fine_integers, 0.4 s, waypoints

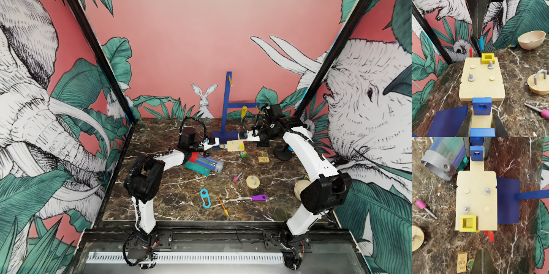R 385 -158 235, 31 44 -84, 93 6 37, 0. L 389 -22 184, 12 -98 -17, -94 -6 -35, 20. Camera -106 52 886, 62 0 -78, 0 -100 0
38501,-15800,23493,-19331,-22457,-8557,0,38909,-2184,18407,12378,-15725,14395,1981

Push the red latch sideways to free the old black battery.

39178,-14715,21591,-19425,-22454,-8518,0,38881,-2190,18424,12358,-15725,14387,0
